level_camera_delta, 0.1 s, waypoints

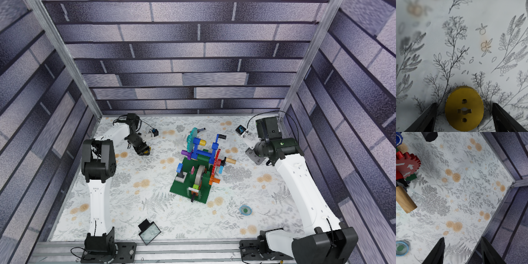R 234 646 435, 2 83 55, 70 -41 59, 46. L -292 889 600, 21 97 14, 53 0 -85, 69. Camera 903, 0 78 63, 100 0 0

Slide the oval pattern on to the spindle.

R500500500500500500501 L500504500499500500460
